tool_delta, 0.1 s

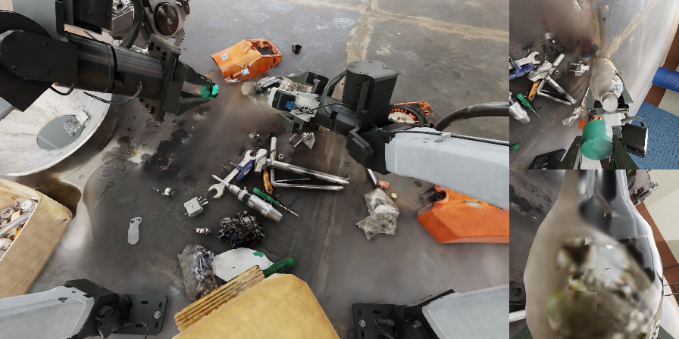R 64 373 381, -66 30 69, 28 -76 59, 75. L -88 269 295, 65 63 43, 41 -77 49, 27. Camera 563, -2 88 47, 100 2 0

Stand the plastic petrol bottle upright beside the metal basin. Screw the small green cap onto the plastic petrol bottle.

R500500500500500500490 L494510510497496498489
